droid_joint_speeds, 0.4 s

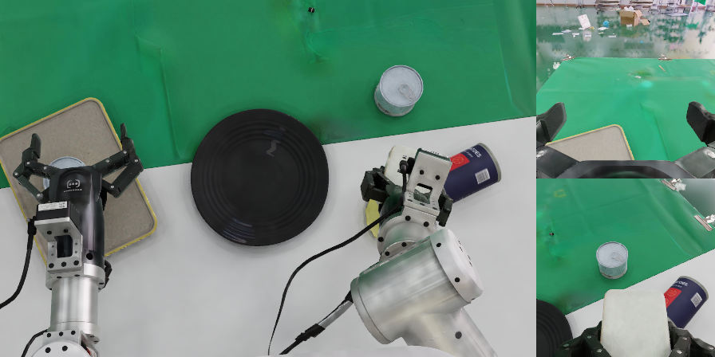R joints 17 7 -118 113 162 92 -40, 366 -211 147, 44 -23 -87, -44 -90 2, 75. L joints 1 -14 91 -91 -104 -1 -1, 503 257 216, 95 -2 -30, -2 -100 2, 119. Camera 197 23 1196, 19 -2 -98, -13 -99 0

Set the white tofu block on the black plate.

[0.23, -0.08, 0.09, -0.58, 0.10, -0.41, -0.07, 0.50, 0.00, 0.00, 0.00, 0.00, 0.00, 0.00, 0.00, 0.00]
